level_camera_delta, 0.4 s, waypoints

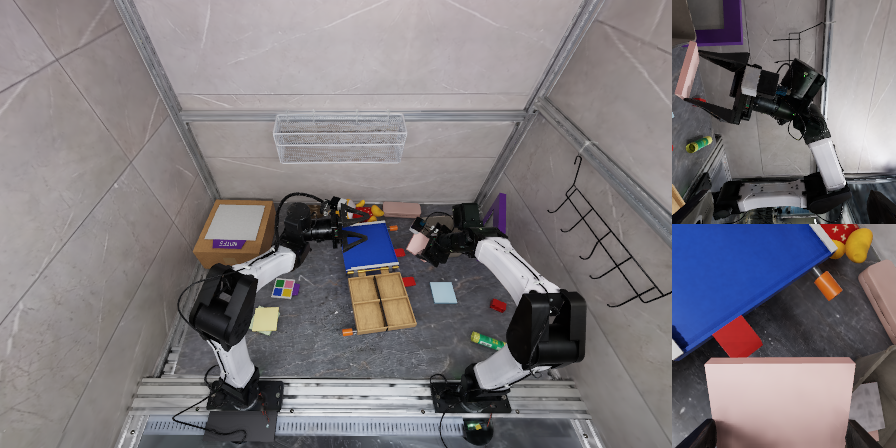R 284 725 519, -39 79 48, 52 -24 82, 75. L 74 589 484, 100 -3 4, -3 -100 -4, 93. Camera 892, 0 76 65, 100 0 0

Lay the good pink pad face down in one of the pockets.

R400380510536498564459 L500499501501500500501
